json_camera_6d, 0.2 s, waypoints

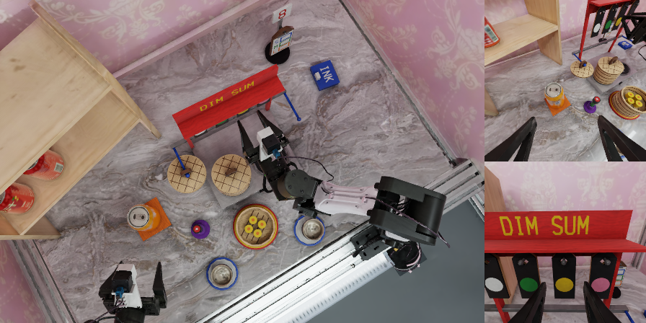R 19 -92 940, -46 -89 4, 88 -46 10, 48. L -218 228 878, 2 -76 65, 100 2 -1, 79. Camera 1144, 0 -18 -98
{"right": {"position": [0.019, -0.092, 0.940], "rotation": [0.067, -0.080, -0.994, 0.884, -0.458, 0.097], "gripper": 0.048}, "left": {"position": [-0.218, 0.228, 0.878], "rotation": [0.004, -0.651, -0.759, 1.000, 0.018, -0.011], "gripper": 0.079}}

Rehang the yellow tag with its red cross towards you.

{"right": {"position": [0.013, -0.099, 0.945], "rotation": [0.047, -0.092, -0.995, 0.881, -0.466, 0.085], "gripper": 0.049}, "left": {"position": [-0.218, 0.228, 0.878], "rotation": [0.005, -0.650, -0.760, 1.000, 0.018, -0.009], "gripper": 0.080}}
